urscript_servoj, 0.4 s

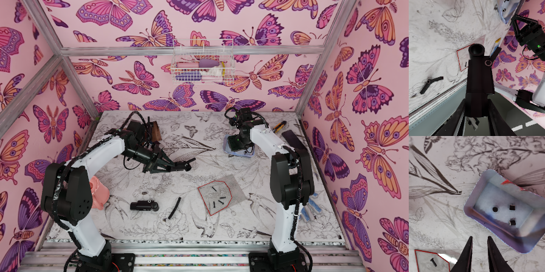R joints 13 114 91 -45 -7 -4, 450 -186 89, 32 20 -93, 31 -95 -9, 20. L joints -14 104 80 -60 57 -32, 306 86 162, -15 -84 -53, 35 -54 76, 30. Camera -116 -51 884, 62 0 -78, 0 -100 -1
servoj([0.2233, 1.9835, 1.5865, -0.7926, -0.1201, -0.0615]) # right
rq_move(199) # right
servoj([-0.2384, 1.8174, 1.3889, -1.0423, 1.0017, -0.5658]) # left
rq_move(171) # left

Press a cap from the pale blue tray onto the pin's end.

servoj([0.1249, 2.0643, 1.6933, -0.7811, -0.0561, -0.1618]) # right
servoj([-0.2866, 1.8075, 1.4461, -0.9805, 0.8364, -0.8681]) # left
rq_move(255) # left
